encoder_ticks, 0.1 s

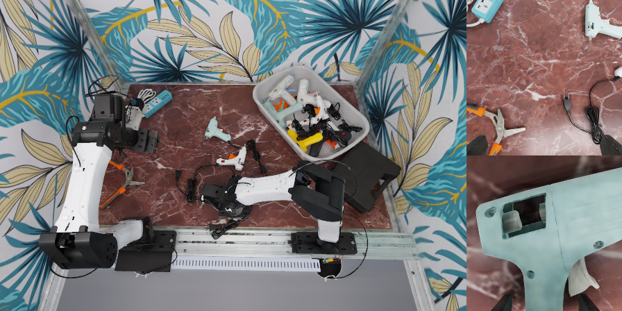R joints 75 108 64 -45 7 76, 103 4 16, 10 0 -99, -3 -100 0, 55. L joints 3 64 72 -66 7 12, 268 292 250, 50 -10 -86, -20 -98 0, 91. Camera -167 -9 928, 49 2 -87, 2 -100 -2
2900,3273,2777,1537,2124,2917,55,2077,2781,2863,1294,2131,2184,91

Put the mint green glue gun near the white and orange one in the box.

2898,3280,2777,1539,2119,2914,56,2077,2781,2863,1294,2131,2184,92
